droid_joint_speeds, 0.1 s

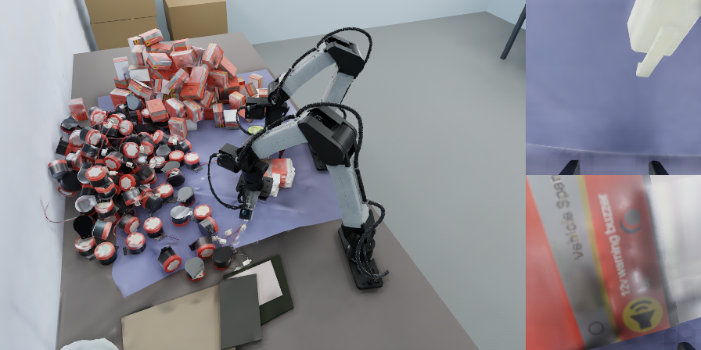R joints -7 74 32 -44 -14 -75, 189 -214 18, 10 23 -97, 92 -38 0, 68. L joints -37 112 72 -48 15 -104, 257 -19 17, -13 -24 -96, 92 -40 -2, 40. Camera 346 787 886, -9 -72 -69, -99 12 0

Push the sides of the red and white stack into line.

[0.21, -0.06, -0.05, 0.02, 0.03, 0.20, 0.21, -0.01, 0.02, 0.02, 0.00, 0.00, -0.02, 0.57]
